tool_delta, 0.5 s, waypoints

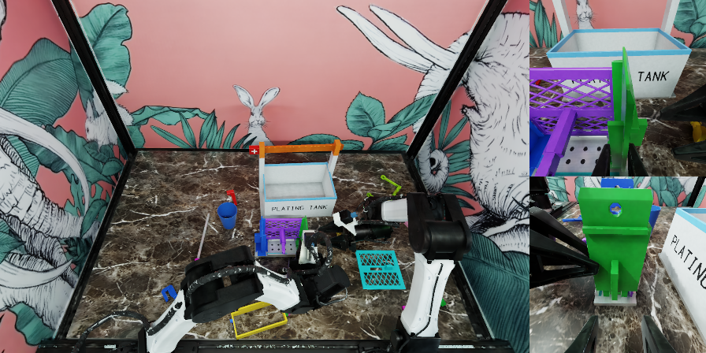R 194 826 454, -96 27 -2, -2 0 100, 39. L 126 806 417, -1 27 96, 100 0 1, 14. Camera 887, 1 76 64, 100 -1 0

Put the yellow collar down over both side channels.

R500496523499502501501 L500500500500500500486
